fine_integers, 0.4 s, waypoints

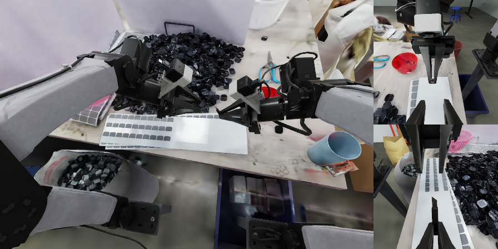R 286 -35 151, 2 92 -40, 100 -3 -3, 7. L 283 41 196, -2 -94 -34, -100 2 1, 25. Camera 56 5 553, 43 13 -90, 13 -99 -8
28607,-3513,15087,-15401,-14597,-9777,720,28275,4108,19645,14485,-14661,10000,2542

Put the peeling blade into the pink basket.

28928,-1675,17200,-14528,-14186,-10324,332,29119,2610,20160,14339,-14341,10346,2516
